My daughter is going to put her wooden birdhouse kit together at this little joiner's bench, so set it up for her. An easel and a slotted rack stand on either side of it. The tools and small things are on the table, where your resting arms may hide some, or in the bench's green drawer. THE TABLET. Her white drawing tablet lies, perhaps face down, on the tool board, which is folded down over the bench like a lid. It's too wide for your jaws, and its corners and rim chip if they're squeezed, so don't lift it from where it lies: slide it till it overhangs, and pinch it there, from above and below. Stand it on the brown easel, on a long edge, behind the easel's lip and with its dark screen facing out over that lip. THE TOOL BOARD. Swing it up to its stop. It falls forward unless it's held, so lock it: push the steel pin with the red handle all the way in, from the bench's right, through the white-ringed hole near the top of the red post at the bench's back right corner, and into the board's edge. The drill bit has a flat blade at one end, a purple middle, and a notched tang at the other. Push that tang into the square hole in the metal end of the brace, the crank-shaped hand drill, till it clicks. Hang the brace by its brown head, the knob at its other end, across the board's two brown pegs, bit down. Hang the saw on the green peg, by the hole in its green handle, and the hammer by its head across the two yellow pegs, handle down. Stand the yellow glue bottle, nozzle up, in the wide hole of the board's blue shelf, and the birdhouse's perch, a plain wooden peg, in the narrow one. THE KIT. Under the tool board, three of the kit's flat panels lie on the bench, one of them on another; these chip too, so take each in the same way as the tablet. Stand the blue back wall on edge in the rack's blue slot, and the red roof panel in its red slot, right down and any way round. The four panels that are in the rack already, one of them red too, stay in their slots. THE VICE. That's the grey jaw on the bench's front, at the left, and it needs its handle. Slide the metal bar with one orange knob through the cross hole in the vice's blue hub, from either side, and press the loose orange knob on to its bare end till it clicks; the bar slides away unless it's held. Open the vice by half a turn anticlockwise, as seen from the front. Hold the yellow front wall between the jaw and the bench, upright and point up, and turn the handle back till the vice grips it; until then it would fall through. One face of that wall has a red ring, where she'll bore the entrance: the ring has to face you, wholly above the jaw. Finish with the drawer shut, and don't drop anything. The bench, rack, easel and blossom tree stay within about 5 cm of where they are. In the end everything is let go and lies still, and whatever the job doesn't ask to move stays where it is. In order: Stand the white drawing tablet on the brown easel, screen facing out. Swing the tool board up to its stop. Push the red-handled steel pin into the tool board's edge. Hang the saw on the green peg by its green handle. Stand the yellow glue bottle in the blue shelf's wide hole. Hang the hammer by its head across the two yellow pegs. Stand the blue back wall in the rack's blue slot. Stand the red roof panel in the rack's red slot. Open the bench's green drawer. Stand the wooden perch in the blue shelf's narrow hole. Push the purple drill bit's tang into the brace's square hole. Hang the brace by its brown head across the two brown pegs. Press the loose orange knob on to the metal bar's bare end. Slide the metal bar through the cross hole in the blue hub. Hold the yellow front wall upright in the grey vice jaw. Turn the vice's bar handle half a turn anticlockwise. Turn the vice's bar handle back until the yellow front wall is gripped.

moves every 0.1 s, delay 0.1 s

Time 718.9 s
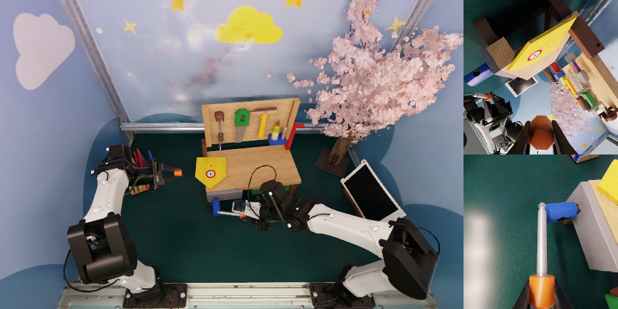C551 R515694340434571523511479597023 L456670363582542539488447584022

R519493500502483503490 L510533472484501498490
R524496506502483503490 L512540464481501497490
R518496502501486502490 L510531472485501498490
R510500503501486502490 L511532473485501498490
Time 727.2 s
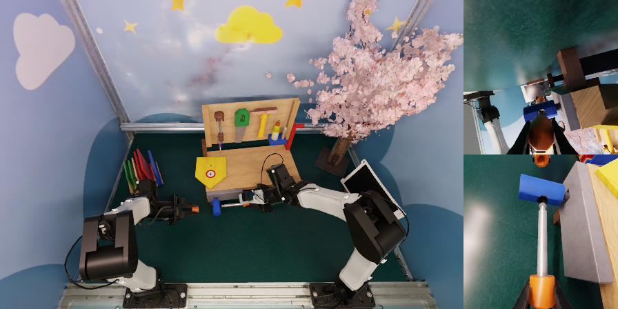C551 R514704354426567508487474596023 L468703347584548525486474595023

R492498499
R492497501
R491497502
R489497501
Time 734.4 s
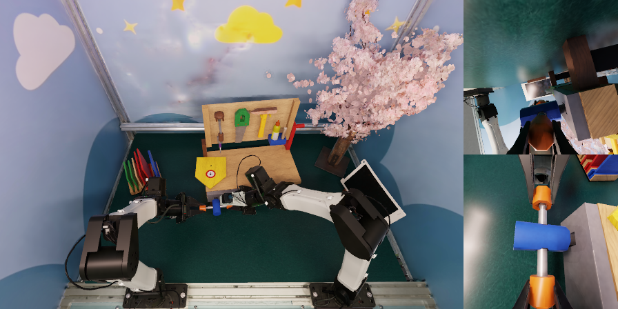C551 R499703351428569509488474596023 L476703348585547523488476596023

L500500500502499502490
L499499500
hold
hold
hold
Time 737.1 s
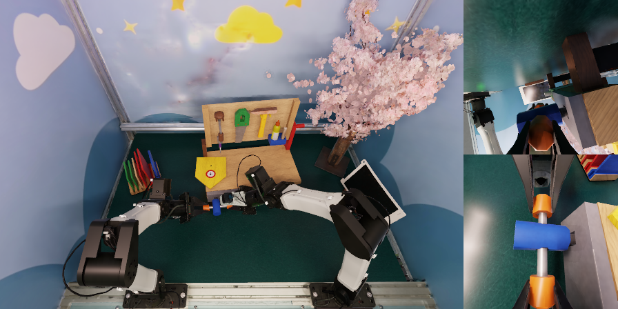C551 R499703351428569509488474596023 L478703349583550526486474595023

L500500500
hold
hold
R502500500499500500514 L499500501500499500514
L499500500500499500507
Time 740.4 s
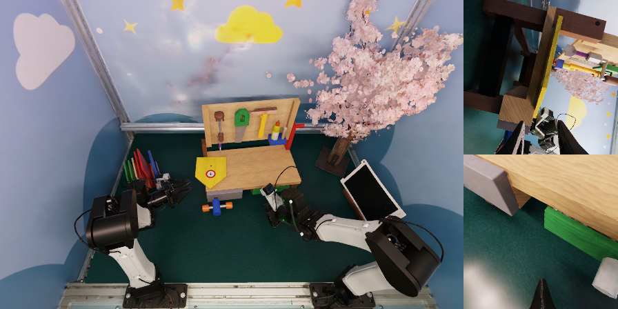C551 R533708356447564556574504567000 L460692371584505554495401516035

R500478531510507504500 L496500536518501505500
R501481525509506503500 L500498532514501504500
R501481522508506503500 L501497528511500503500
R502481522508506503500 L503501525508500502500
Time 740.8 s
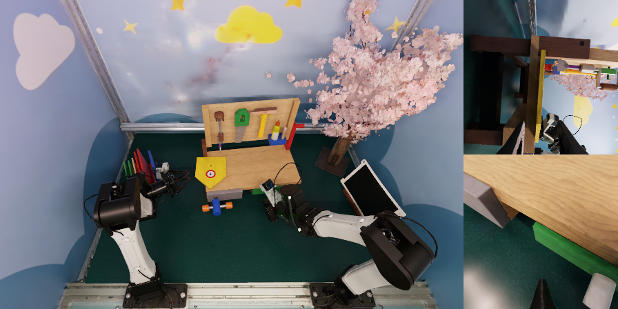C551 R532708359447562557575504566000 L459692381585501553499400503035

R502481523508506503500 L502503522505499501500
R502482523508506503500 L501503522504499501500
R502482522508505503500 L500502520503498501500
R502481522508505502500 L500502517502498501500
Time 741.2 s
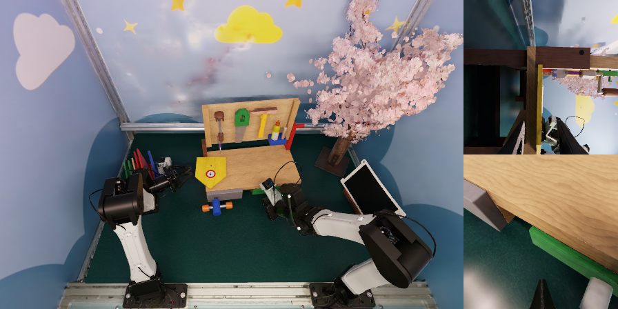C551 R532708360447562558576503565000 L460692386586499552499400500035

R502481521508505502500 L500504513
R501481523508505503500 L500507510
R501484523507505502500 L500508508
R501484524507505502500 L499507508
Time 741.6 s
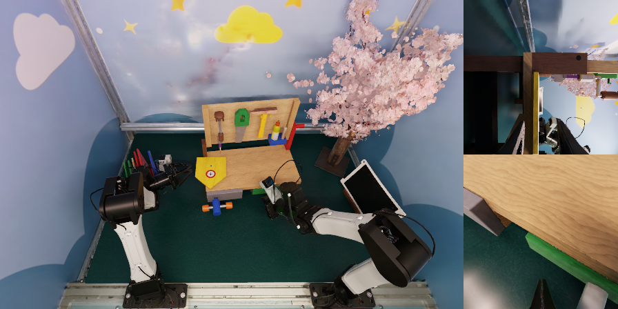C551 R532707362448562559576503564000 L460692388586500552499400500035

R501483523507504502500 L499506508
R501482523508504502500 L499505508
R502484520507504502500 L500504506
R502485518507504502500 L500502503
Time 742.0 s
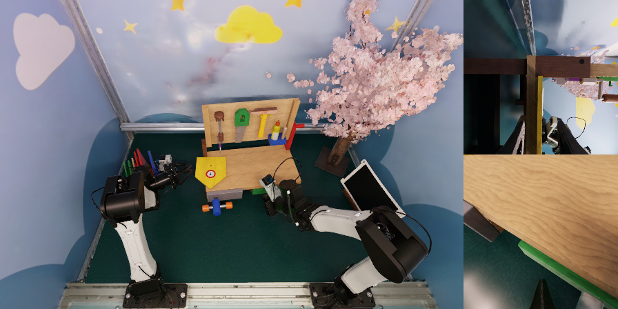C551 R532707364448562559577504564000 L460693389585500553499400501035

R502484517507504502500
R502484517507504502500
R502484517508504502500
R502484517508504502500
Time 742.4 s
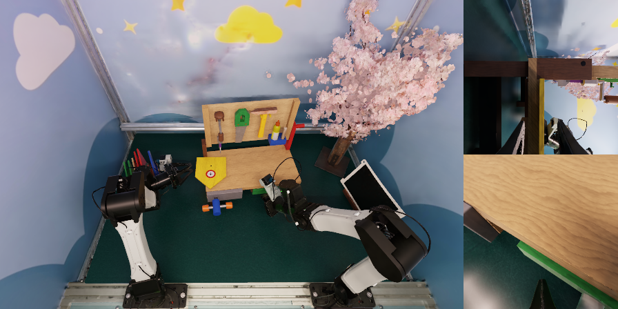C551 R532707364448561559577504564000 L460693389585500553500400500035

R502485515507504501500
R501488511505503501500
R501493507503502500500
R502494506503502500500
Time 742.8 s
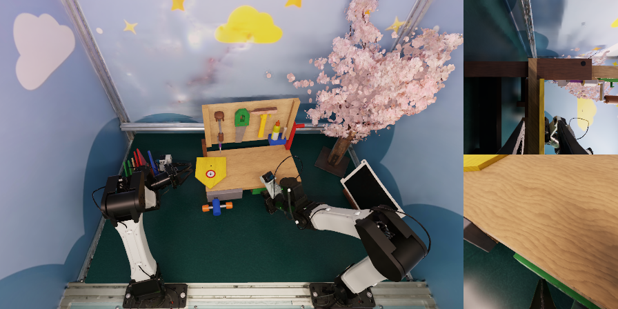C551 R531704366447559562578503563000 L460693389585500553500400500035

R502495506503502500500
R501495505
R501496504
R501497503
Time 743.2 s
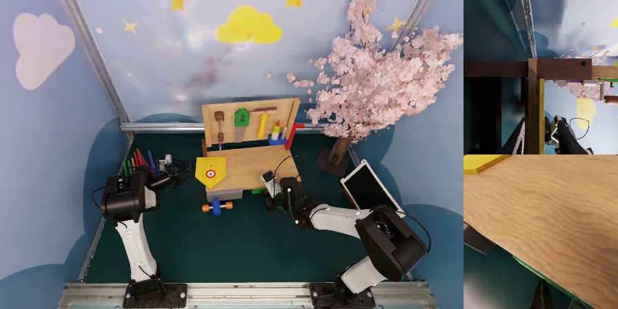C551 R532703367448558563578502562000 L460693389585500553500400500035

R500498502
hold
hold
R500498501
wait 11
R501497489 L510500506
R502495477 L520499512
R504493467500500501500 L526499516501500500500
R505495458498500502500 L526500516
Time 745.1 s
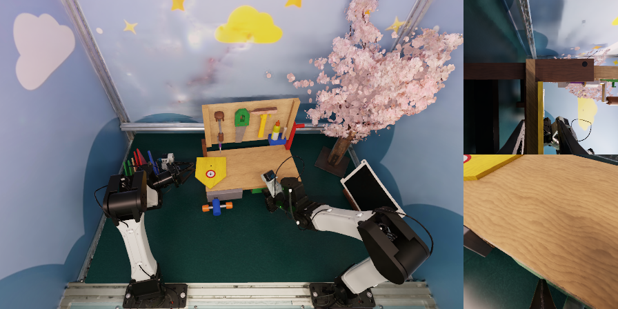C551 R533698367449552568580499560000 L465693392586499551500400497035

R506503451493502505514 L516502513
R509510450490504508508 L509502511498497499500
R512509452488507512510 L503502508497497499500
R513505456488509516500 L501503505497498499500
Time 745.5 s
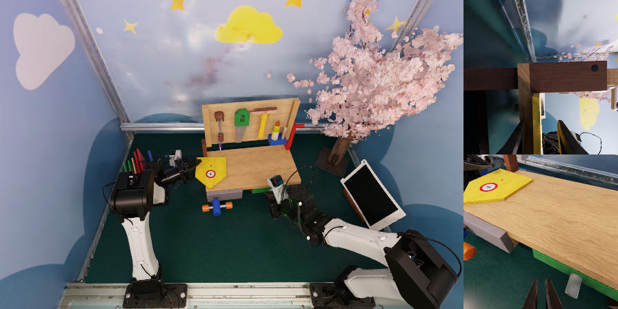C551 R534691356447544572582506557010 L469692395586498552501400496035

R512503459488510518510 L500503503497499499500
R512504462487511519507 L500503502497499499500
R512506465486511518511 L500502502497499499500
R514508467486511517508 L500502502
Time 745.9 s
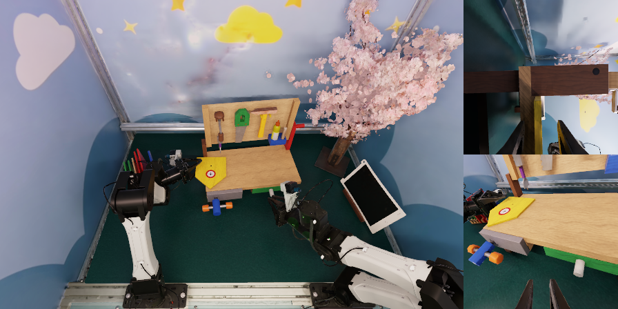C551 R537681348445530578583528548023 L469693395585498552500400497035

R515512469485512516511 L501502502498499500483
R515516471485512515507 L501501501498500500483
R515519474485512514505 L501501501499500500473
R516520477485512514500 L500499500500500500482
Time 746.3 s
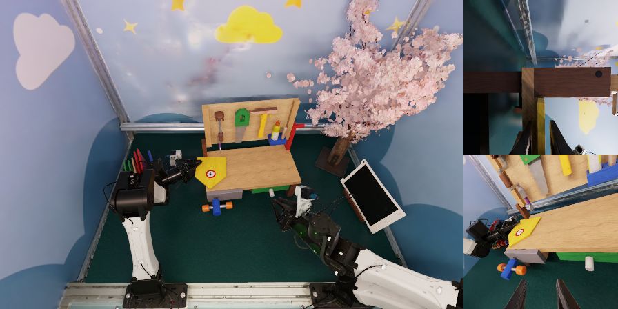C551 R539671341447517583577551539034 L469693395585499553500400499006

R517519480486513513500 L500499500500500500495
R516517483487513513500
R515517486487513512500 L500497498
R515515488488513512500 L500494496
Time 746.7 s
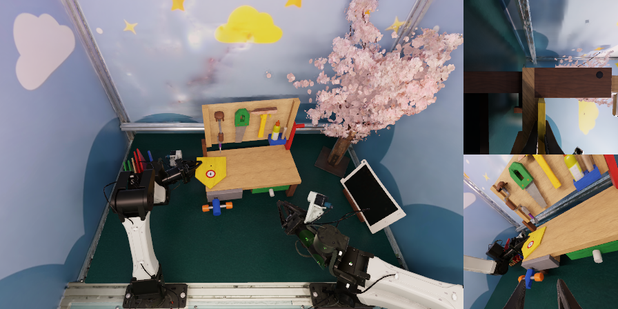C551 R542666336453510588566570527035 L469693395585499553500400499006

R514511490489513513500 L500490488
R513504491491513514500 L501487480
R512499493492513514500 L502481468
R512496494493513515500 L503475461502499500496
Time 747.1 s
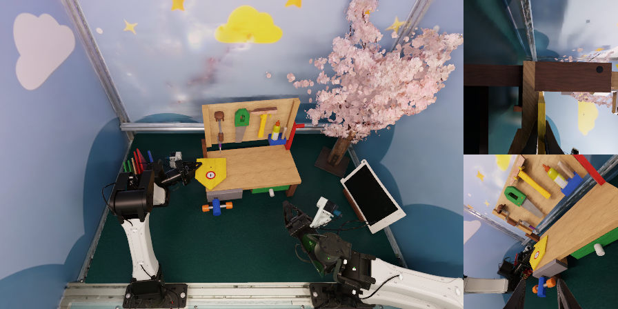C551 R545662333463505593551585515035 L470693391585501553499400503006

R511498495493512513500 L505467460503496500496
R510500496494511511500 L507462462504493500496
R506504497495509507500 L507463469504493499496
R504506498495507505500 L509464472502489498496
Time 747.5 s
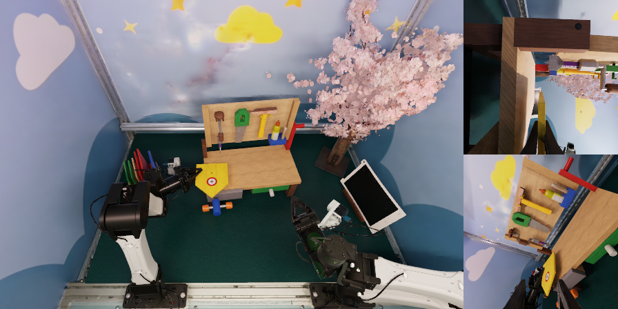C551 R549654333476501597532594507035 L473683379583500556499400501006

R503505498495506505500 L510467474500486497496
R502502499496506506500 L513467473498484496496
R499507498496503502500 L506475483499487497496
R498508498496503502500 L506479487498485497496
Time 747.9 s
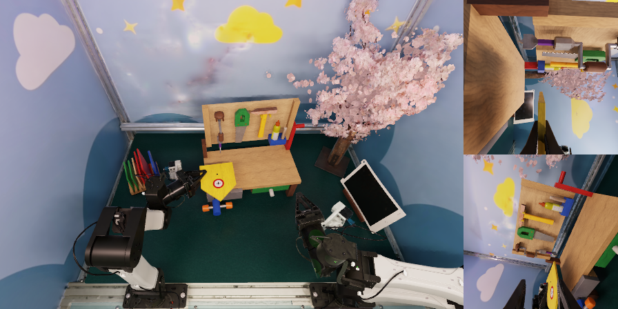C551 R551650334485500599519598503035 L479672370577497564498400498006

R498506499496503502500 L510484486496482496496
R498502500496504504500 L517481479495481495496
R497506499496502501500 L510483485497484496496
R497513498497499496500 L506485492497481496496
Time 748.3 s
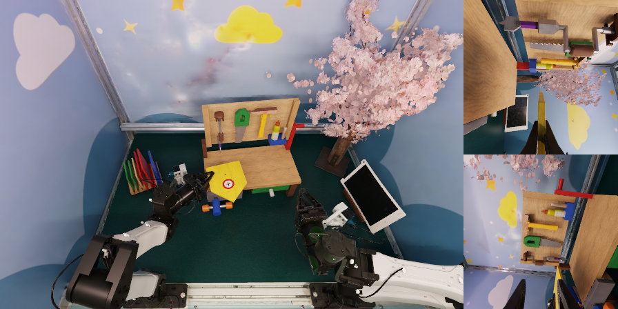C551 R552646335492499600506600501035 L487664362570496572495400499006

R496518497497497492500 L509491494494479496496
R495519497497497490500 L519487488495479496496
R493521497496496489500 L509484492498482496496
R493521497497496488500 L506480499499479495496
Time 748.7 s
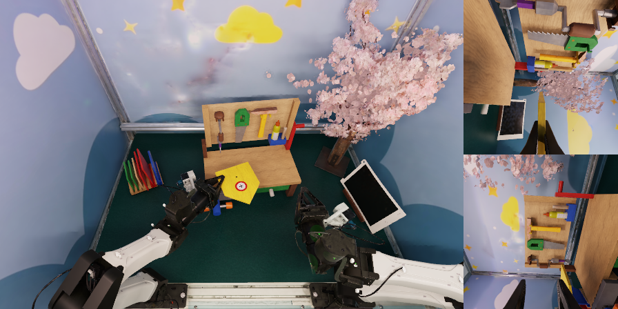C551 R552646335493499600503600501035 L497664357561501579495400505006

R494519497497496489500 L510478502500477494496
R495518498497496489500 L523474496500478493496
R496515499497497490500 L514479499501482494496
R497511499498498493500 L509483503500480494496
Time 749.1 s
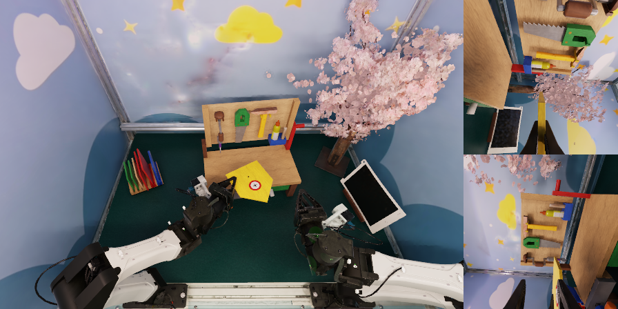C551 R552649334491502600509600499035 L507660354549501587494400505006

R498507499499499495500 L512485503500479494496
R499504499 L523484500500481493496
L518484499500485493496
L509485502501485493496
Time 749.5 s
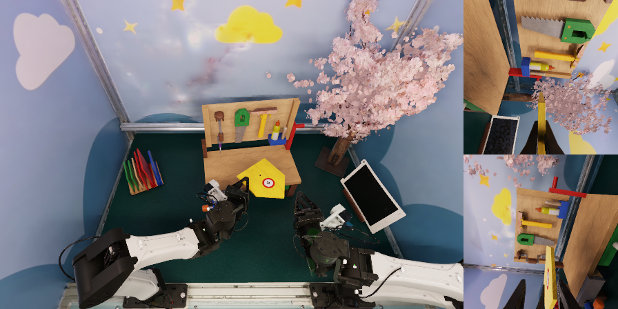C551 R551651334490503599513599498035 L516659354536502593493400505006

L506486503501487493496
L509489503501489494496
L510490501501492494496
L508490501501493494496
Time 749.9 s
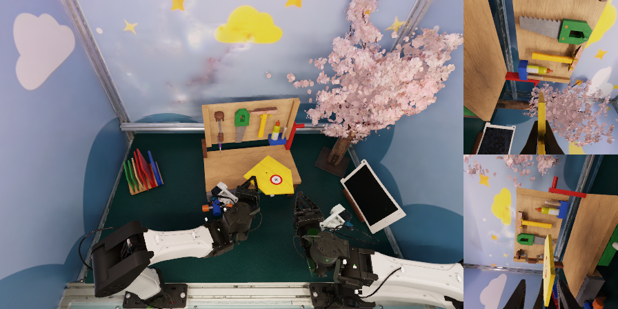C551 R551651334490503599513599498035 L520658354526501596491400504006

L505489501501494494496
L505489500501495494496
L505490500501495494496
L506492500500496495496
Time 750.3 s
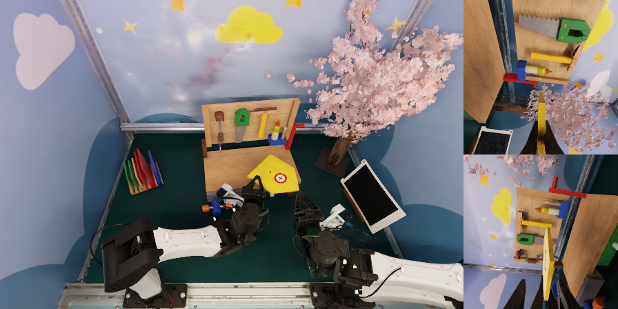C551 R551651334490503599514599498035 L523657354522501598489401503006

L507493501500496495496
L504493501500497496496
L501494501501498496496
L499495500501499497496
